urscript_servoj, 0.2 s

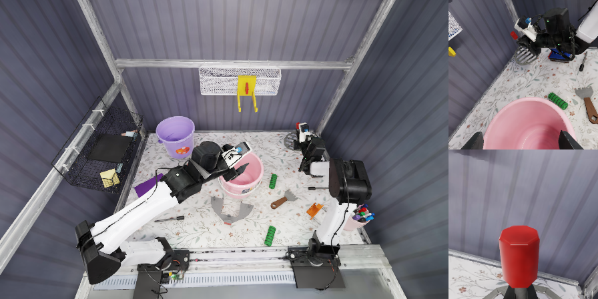R joints -6 113 57 54 -10 -16, 547 -341 198, 100 5 -3, 6 -96 27, 8. L joints -51 69 70 -20 0 22, 256 0 363, 60 -73 -33, -79 -50 -35, 62. Camera -141 71 878, 64 -2 -76, -2 -100 1
servoj([-0.1031, 1.9642, 0.9918, 0.9357, -0.1778, -0.2758]) # right
rq_move(233) # right
servoj([-0.8869, 1.1960, 1.2181, -0.3529, 0.0055, 0.3828]) # left
rq_move(84) # left

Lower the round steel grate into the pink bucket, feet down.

servoj([-0.0953, 1.7943, 0.9358, 0.8948, -0.3366, -0.3702]) # right
rq_move(255) # right
servoj([-0.8851, 1.1692, 1.1993, -0.3081, 0.0138, 0.3911]) # left
rq_move(82) # left
